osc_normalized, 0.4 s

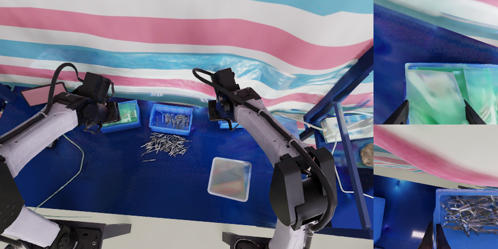R 445 -142 62, 35 5 -93, 14 -99 0, 3. L 401 255 66, 36 12 -93, 28 -96 -1, 62. Camera 88 -52 763, 40 3 -92, 8 -100 0

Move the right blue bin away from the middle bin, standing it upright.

[-0.135, -0.376, 0.037, -0.018, 0.045, -0.071, 1.00, -0.153, -0.346, 0.173, 0.029, 0.034, -0.429, 0.55]
